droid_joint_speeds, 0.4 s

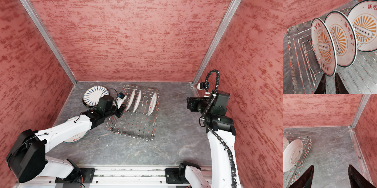R joints -16 61 65 -37 -13 -7, 326 -354 295, 85 -1 -53, -1 -100 0, 59. L joints -33 87 55 -1 3 5, 367 52 159, 66 -49 -57, -62 -78 -5, 16. Camera -53 -61 799, 63 -1 -77, 0 -100 1

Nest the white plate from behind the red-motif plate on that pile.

[0.00, 0.00, 0.00, 0.00, 0.00, 0.00, 0.36, 0.00, 0.00, 0.00, 0.01, -0.01, 0.00, 0.83]
